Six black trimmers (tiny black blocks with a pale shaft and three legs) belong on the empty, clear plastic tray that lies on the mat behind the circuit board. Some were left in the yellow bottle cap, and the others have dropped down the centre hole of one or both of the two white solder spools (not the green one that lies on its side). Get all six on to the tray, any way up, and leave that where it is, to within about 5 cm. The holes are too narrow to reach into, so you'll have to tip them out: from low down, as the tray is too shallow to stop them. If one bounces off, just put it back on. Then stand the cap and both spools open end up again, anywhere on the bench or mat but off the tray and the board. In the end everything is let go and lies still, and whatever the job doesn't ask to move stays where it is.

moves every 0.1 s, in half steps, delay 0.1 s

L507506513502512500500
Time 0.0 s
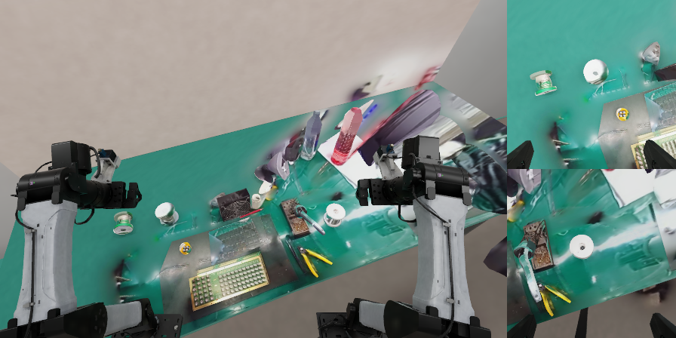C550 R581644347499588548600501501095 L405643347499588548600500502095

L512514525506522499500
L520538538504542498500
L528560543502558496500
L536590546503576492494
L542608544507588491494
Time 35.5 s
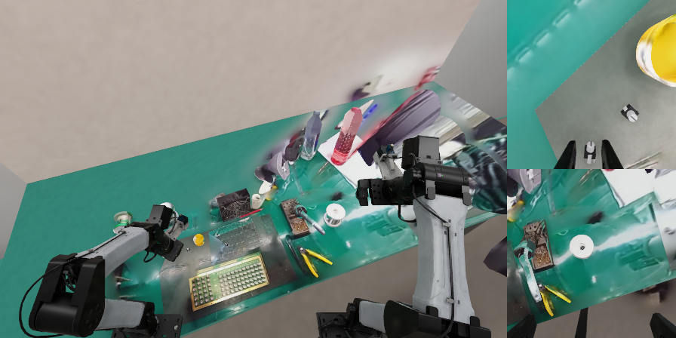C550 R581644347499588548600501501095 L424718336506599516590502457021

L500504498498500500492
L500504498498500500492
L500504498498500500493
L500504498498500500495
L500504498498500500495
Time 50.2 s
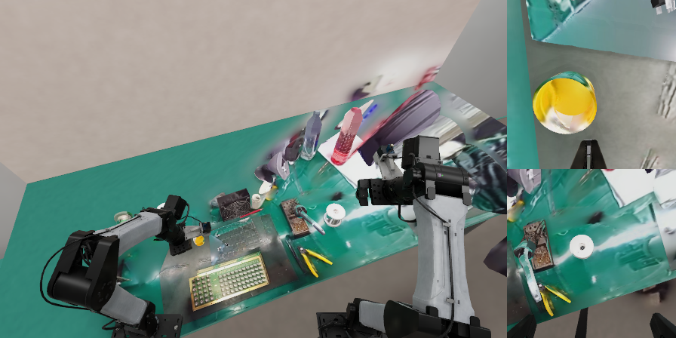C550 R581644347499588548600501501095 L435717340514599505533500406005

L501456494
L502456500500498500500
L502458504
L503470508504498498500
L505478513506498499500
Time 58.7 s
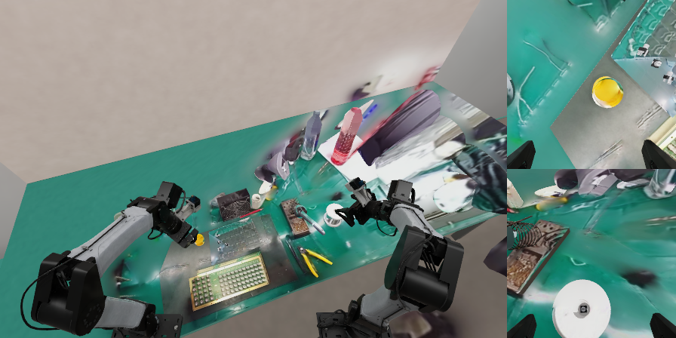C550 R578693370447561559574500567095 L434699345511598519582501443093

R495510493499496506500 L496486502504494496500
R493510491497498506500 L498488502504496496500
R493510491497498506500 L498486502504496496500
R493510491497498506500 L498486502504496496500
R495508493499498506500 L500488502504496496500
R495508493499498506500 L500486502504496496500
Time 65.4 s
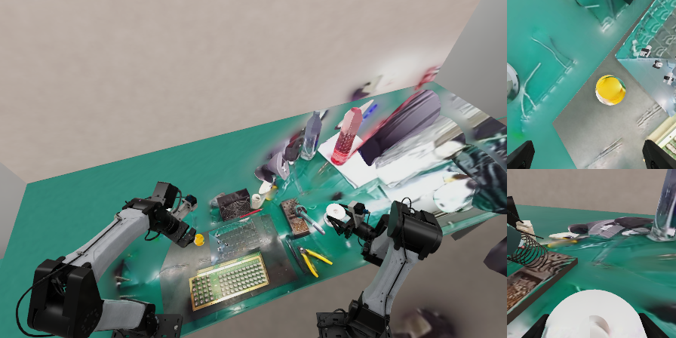C550 R572707371432511572573501569071 L434698346513597521583501445093

R500500502500500500460
R501488506498502500490
R503478508
R502458518498504502490
R501438528
R495406550502506504490
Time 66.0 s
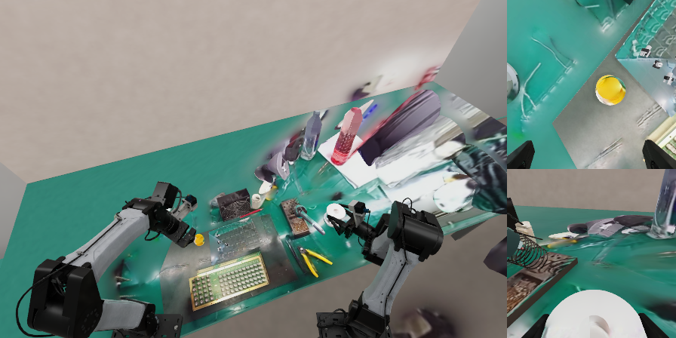C550 R572706372433513573574508567071 L434698346513597521583501445093

R489374569506508503490
R467346591505508507490
R454332602503510512490
R428334597496508524490
R413338590489508531490
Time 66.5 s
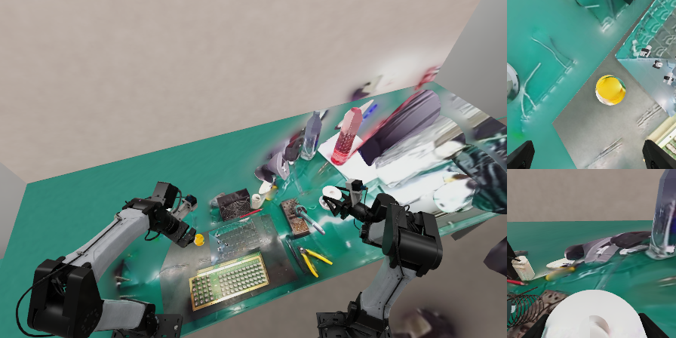C550 R564687386432512573574517566071 L434698346513597521583501445093

R393348570480506536490
R378348556476504538490
R366354535472500539490
R358358518470498541490
R354372496464496539490
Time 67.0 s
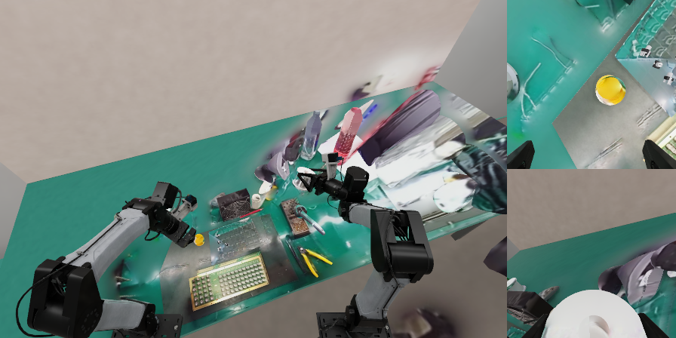C550 R536673394426516565563550559071 L434698346513597521583501445093

R351380481462494538490
R353388463458494536490
R356390454456496534490
R361402440453500528490
R364410432451502525490
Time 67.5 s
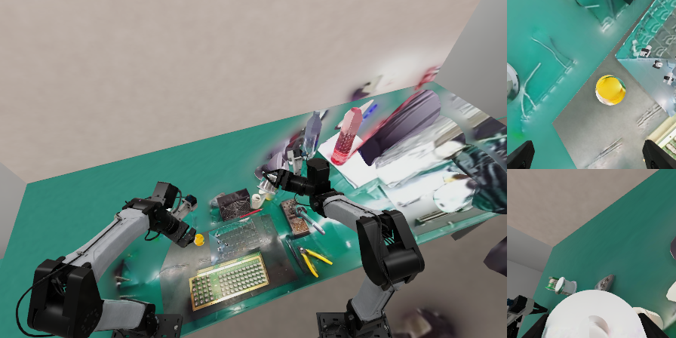C550 R504672385418530549549581533071 L434698346513597521583501445093

R377428424448508517490
R385442420446512513490
R403464420445522503490
R415482423446530495490
R436510431449538485490
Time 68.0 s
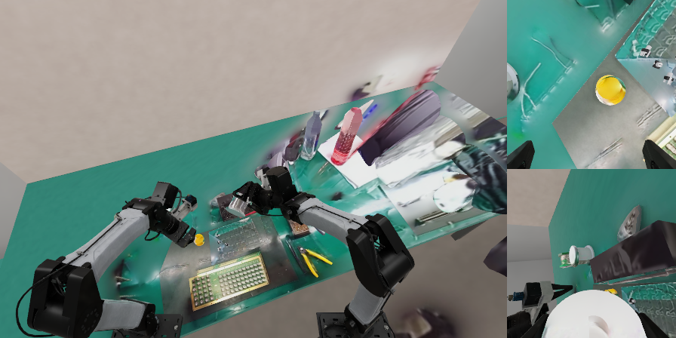C550 R480680364421553532553584491071 L434698346513597521583501445093

R452536441452546477490
R470560455450542477490
R480572460446538479490
R480544480447524503490
R470508499451514525490
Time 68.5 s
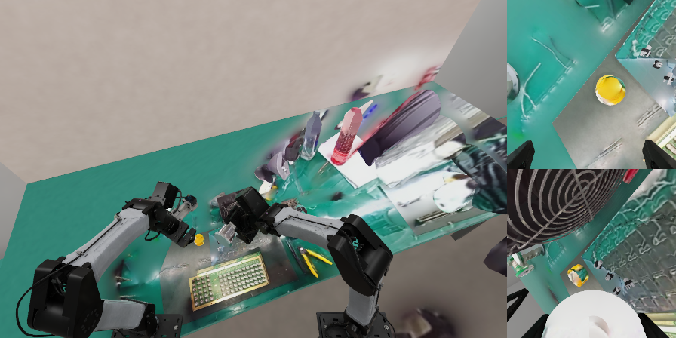C550 R475703347442580516564557449071 L434698346513597521583501445093

R465464511451502549490
R463436512447494565490
R467412511447488573490
R471396505446484575490
R476388500451482570490
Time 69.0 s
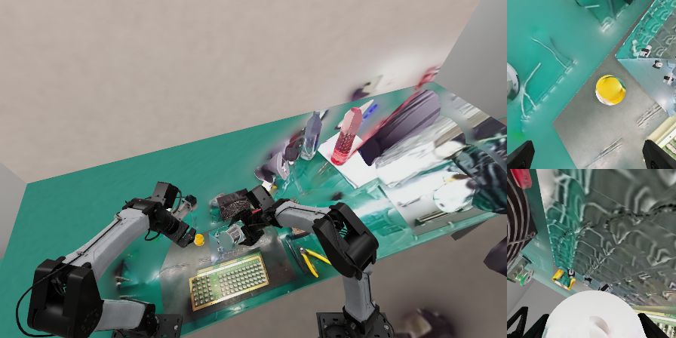C550 R478707349426567491548543424071 L434698346513597521583501445093

R480384498456482564490
R478390500471484553490
R480400500481486546490
R480416500494488536490
R480426502501488530490
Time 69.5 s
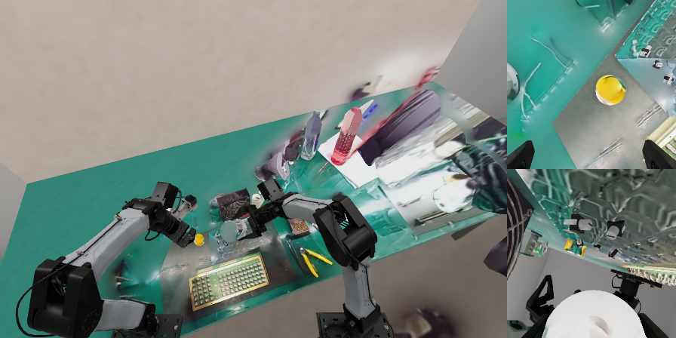C550 R478700349415547477541533415071 L434698346513597521583501445093

R482436504504490524490
R483438504506490523490
R483440506508490521490
R483438506508492521490
R483438506508492521490
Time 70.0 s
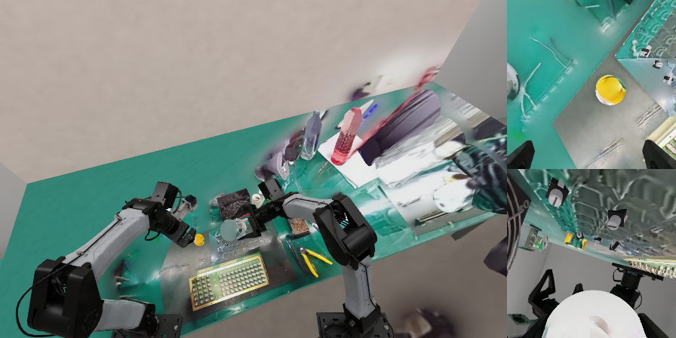C550 R478700349414545476541532414071 L434698346513597521583501445093

R483440504508492521490
R483440504508490521490
R483440504508490521490
R483440504508490521490
R483440504508490521490
R483440504508492521490
R483440504508492519490
R483440504510492519490
R483440504510490519490
R483440504510490519490
R483440504508492519490
R483440504508492519490
R485440505508492519490
R483440504510490519490
R483440504510490519490
R483440504508492519490
R485442505508492519490
R485442505508492519490
R486442503508490519490
R486442503508490519490
R490462503514494505490
R496482504521498492490
R495490508536500477490
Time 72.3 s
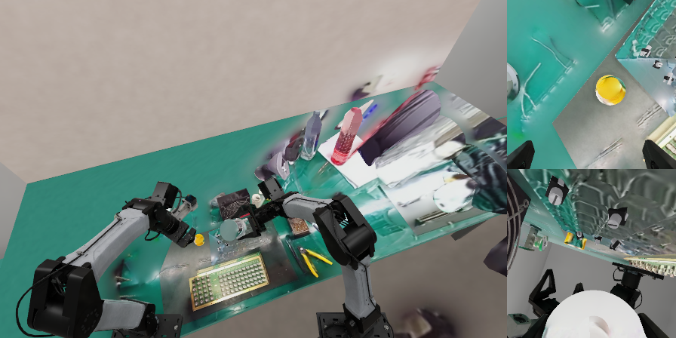C550 R479700349415547476541531414071 L434698346513597521583501445093

R492490515551502469490
R490468517570500463490
R488442523586496462490
R487380549602496480490
R489334573611494499490
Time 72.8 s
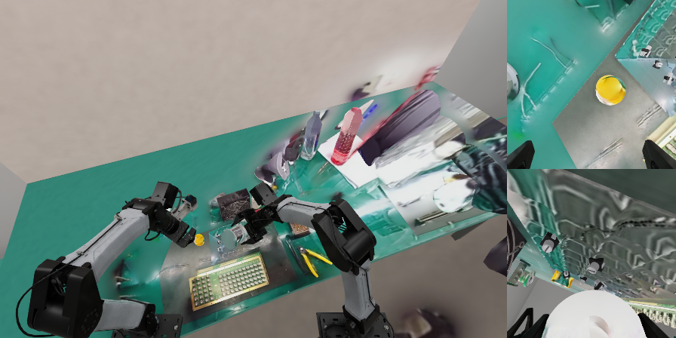C550 R479707349433574494552542426071 L434698346513597521583501445093

R498300584610486525490
R506282587606476545490
R529284595610472549490
R546286603616470552490
R566302605622470542490
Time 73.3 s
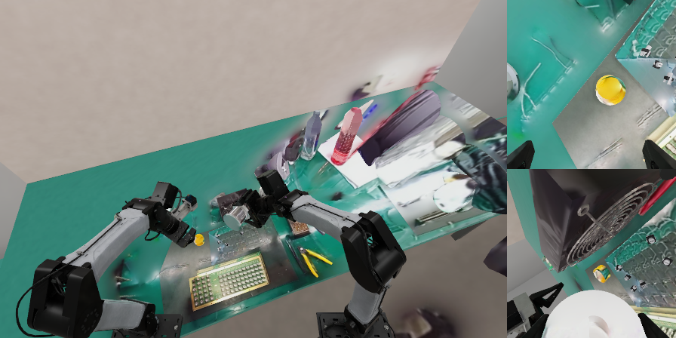C550 R486684364423560524549578461071 L434698346513597521583501445093

R576310602631472533490
R591326593635476519490
R602338584638482509490
R616352572639486498490
R624360562640490490490
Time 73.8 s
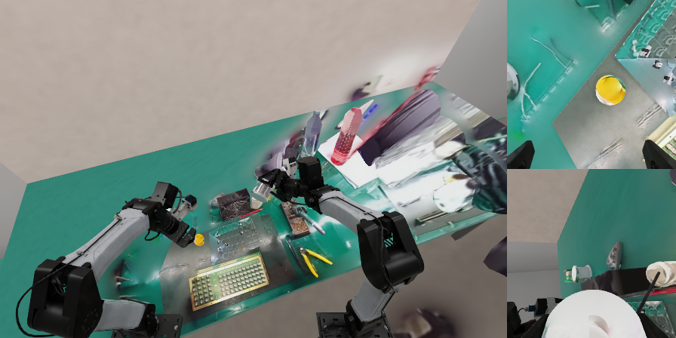C550 R510675385419536546545589510071 L434698346513597521583501445093

R630372549639492477490
R633380537638496469490
R633402519633496459490
R632422505627498452490
R624452484618496445490
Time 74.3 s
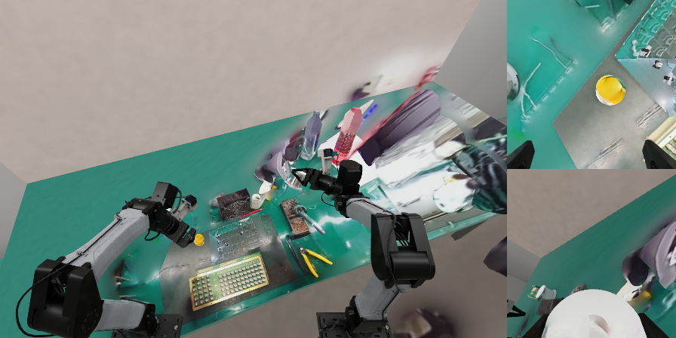C550 R542673393426519565560561551071 L434698346513597521583501445093

R617476471610494440490
R601506452598492439490
R586522438590490441490
R565530428580488446490
R549532426573486449490
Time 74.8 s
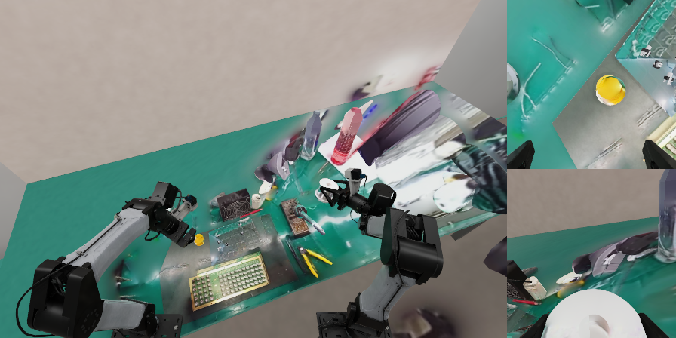C550 R567688383433513573573523564071 L434698346513597521583501445093

R530528439563486456490
R519526450554486463490
R509520471541490472490
R506518484532494477490
R502512496524496484490
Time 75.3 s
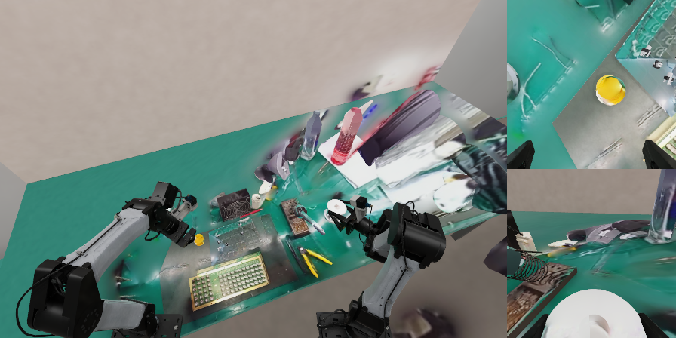C550 R572704372433512573574506567071 L434698346513597521583501445093

R502510502519498488490
R504500504515498489490
R503502506511500493490
R503504506504502496490
R503506506500502498490
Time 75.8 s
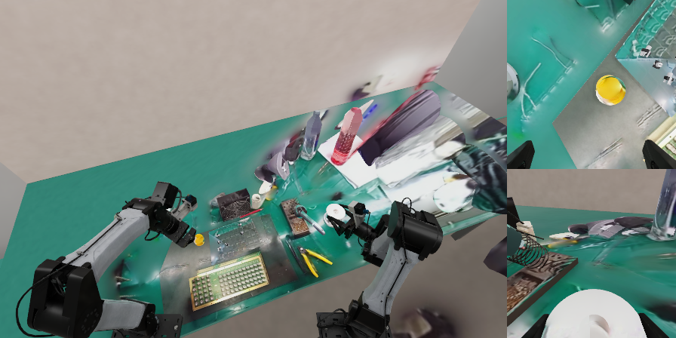C550 R572707371431510572572501569071 L434698346513597521583501445093

R503504506
R503506508
R503506508498504498525
R503506508498504498525
R503506506498504498522
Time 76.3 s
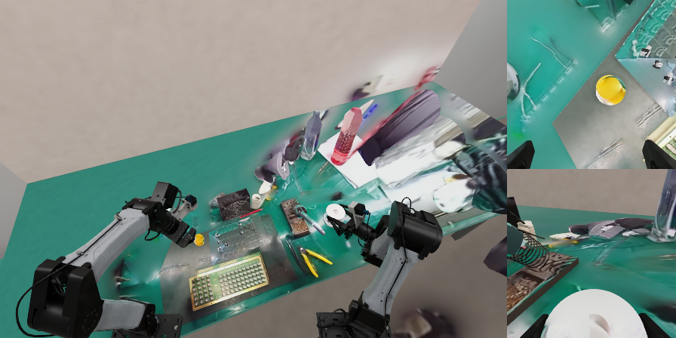C550 R572707371431510572573501569094 L434698346513597521583501445093

R505504507
R505504509
R503504508
R505506507496504498500
R505510507492504497500
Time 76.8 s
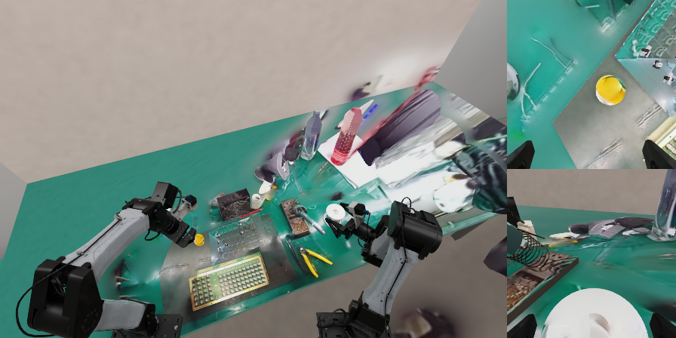C550 R572707371431511572573502569094 L434698346513597521583501445093

R507510507490506495500
R509504509493506493500
R511492509495506489500
R511484509495504487500
R511482507493504485500
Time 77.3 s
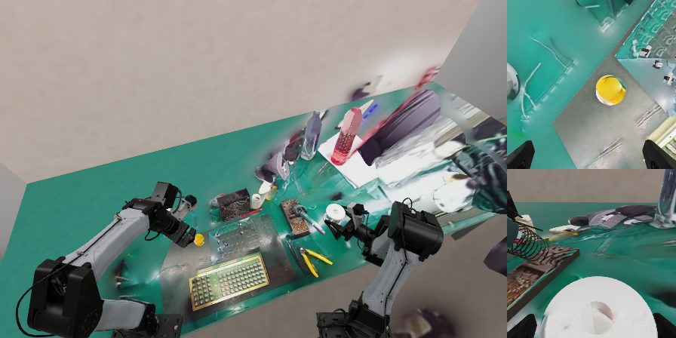C550 R572710370432516572573508568094 L434698346513597521583501445093

R512484505492504483500
R512488501488502483500
R510492497484502482500
R511492495480502480500
R509492489478502480500
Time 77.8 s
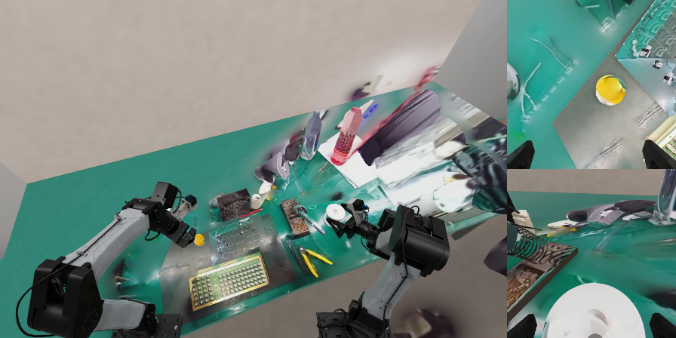C550 R573707370434526570574506567094 L434698346513597521583501445093

R508490483474500477500
R508488479470498475500
R508480477467496471500
R507474473465496468500
R505468470467494469500
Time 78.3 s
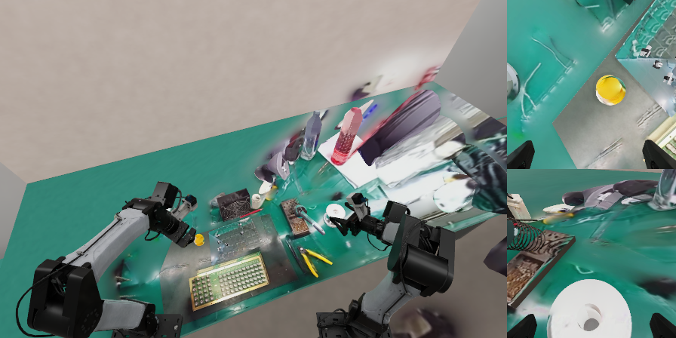C550 R576702369439545565575505566094 L434698346513597521583501445093

R503468470471494471500
R498472476478494478500
R498474480484494482500
R495476489493496487500
R494472499501496492500
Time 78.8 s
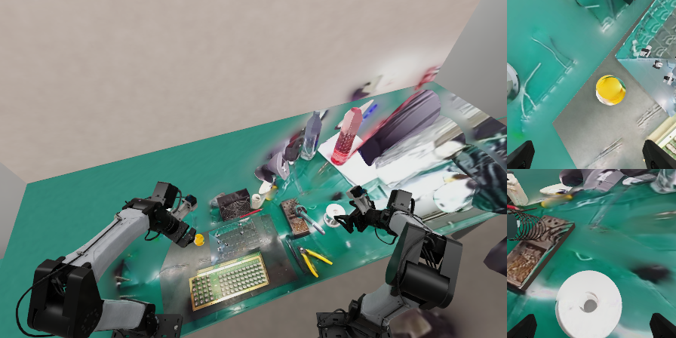C550 R578698367444559558575505566094 L434698346513597521583501445093

R494472501505496492500
R496472504507496495500
R496472504507496495500
R496472504507496493500
R496472504507496493500
R496472504507496493500
R496472504507496495500
R496472504507496495500
R498476504507496495500
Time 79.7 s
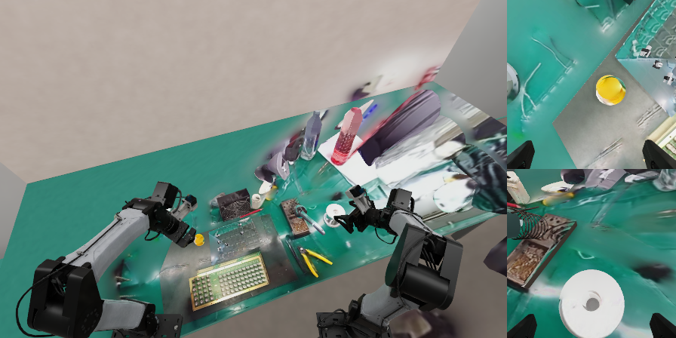C550 R577697367444559558574504567094 L434698346513597521583501445093

R498482502505496494500
R498484502502498496500
R498484502
R498484504504498496500
R498484504504498496500
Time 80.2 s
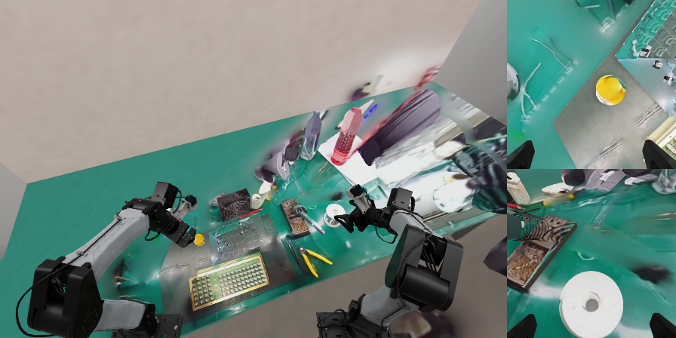C550 R577697367444559558574504567094 L434698346513597521583501445093

R498484504504498496500
R498484504504498496500
R498484504504498496500
R500484502
R500490502
R500496500
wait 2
